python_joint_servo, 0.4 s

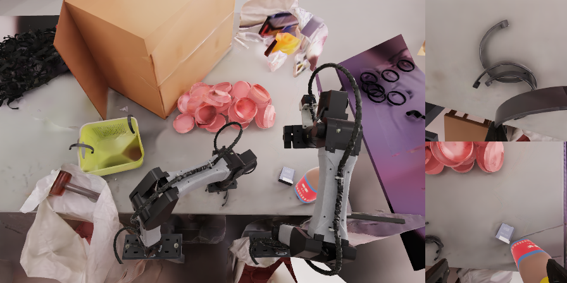R joints -12 76 98 -84 -7 -12, 271 -268 319, 48 2 -88, 3 -100 -1, 93. L joints -56 106 79 -71 -11 -65, 196 -9 89, 8 20 -98, 14 -97 -19, 2. Camera -100 -12 974, 48 2 -88, -1 -100 -2
right.servo_j([-0.213, 1.327, 1.715, -1.474, -0.120, -0.211])
right.gripper.move(0.093)
left.servo_j([-0.982, 1.845, 1.380, -1.233, -0.186, -1.129])
left.gripper.move(0.002)

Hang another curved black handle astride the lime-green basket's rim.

left.servo_j([-0.952, 1.794, 1.356, -1.305, -0.221, -1.168])
left.gripper.move(0.000)
